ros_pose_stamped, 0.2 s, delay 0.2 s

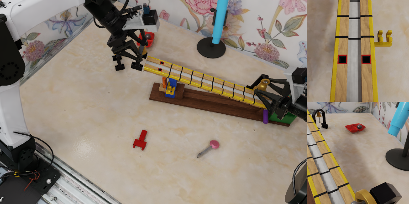R 529 -171 133, 22 97 -14, 98 -21 6, 49. L 410 175 198, 20 -58 -79, -94 -33 0, 63. Camera -7 -140 714, 46 30 -83, 54 -84 -1
right_pose: {position: {x: 0.5293, y: -0.1708, z: 0.1331}, orientation: {x: -0.575, y: -0.489, z: -0.525, w: 0.393}}
right_gripper: {position: 0.0491}
left_pose: {position: {x: 0.4102, y: 0.1750, z: 0.1985}, orientation: {x: 0.771, y: -0.547, z: 0.265, w: 0.190}}
left_gripper: {position: 0.0626}

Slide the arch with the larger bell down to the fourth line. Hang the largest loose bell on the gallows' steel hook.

right_pose: {position: {x: 0.5292, y: -0.1708, z: 0.1330}, orientation: {x: -0.576, y: -0.489, z: -0.525, w: 0.393}}
right_gripper: {position: 0.0499}
left_pose: {position: {x: 0.4144, y: 0.1681, z: 0.1985}, orientation: {x: 0.773, y: -0.545, z: 0.266, w: 0.188}}
left_gripper: {position: 0.0220}
